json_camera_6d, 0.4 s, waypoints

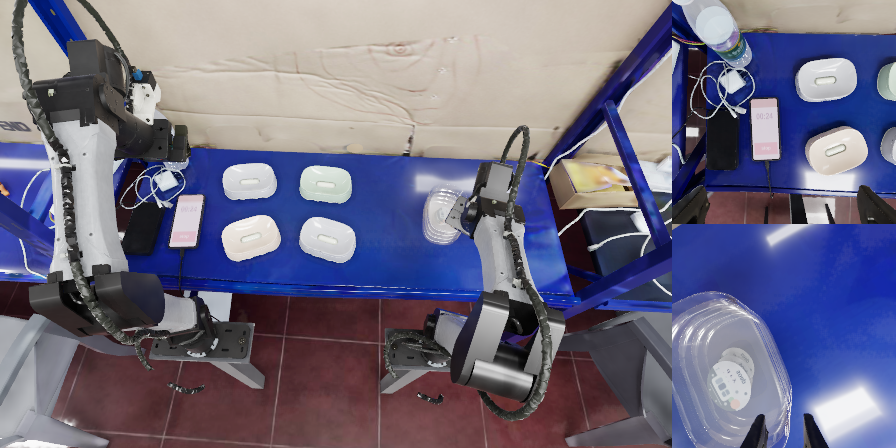R 299 -5 865, 18 3 98, 86 49 -17, 25. L -322 -134 700, -1 5 100, 100 2 1, 93. Camera 848, 2 -48 -88
{"right": {"position": [0.299, -0.005, 0.865], "rotation": [0.483, -0.873, -0.064, 0.857, 0.487, -0.169], "gripper": 0.025}, "left": {"position": [-0.322, -0.134, 0.700], "rotation": [0.020, -0.999, 0.045, 1.000, 0.020, 0.013], "gripper": 0.093}}

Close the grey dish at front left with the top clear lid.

{"right": {"position": [0.299, 0.000, 0.881], "rotation": [0.486, -0.872, -0.060, 0.855, 0.488, -0.175], "gripper": 0.024}, "left": {"position": [-0.322, -0.134, 0.700], "rotation": [0.020, -0.999, 0.045, 1.000, 0.020, 0.013], "gripper": 0.093}}
